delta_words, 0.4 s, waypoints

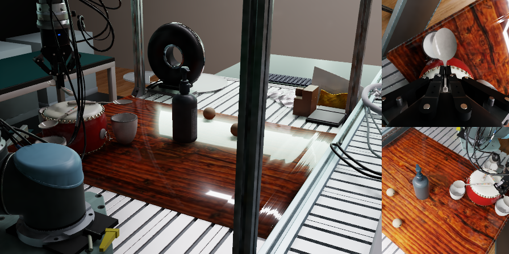R -370 345 1214, -1 100 2, 84 0 55, 5. Camera 507, 0 37 93, 100 0 0

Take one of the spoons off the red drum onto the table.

R right 58 up 62 away 69 tipaway 0 close 5
